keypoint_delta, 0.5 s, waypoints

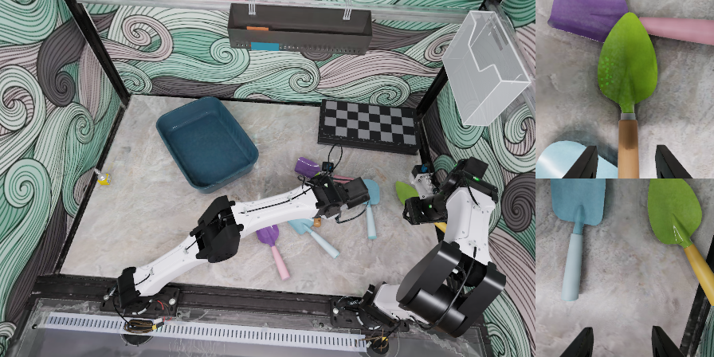R 404 760 330, -3 97 24, 99 0 10, 47. L 161 822 393, 7 87 48, 99 0 -15, 46. Camera 893, 1 87 50, 100 -1 0

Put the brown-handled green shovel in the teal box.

R500500500504500501496500500 L502557501495501501504500500
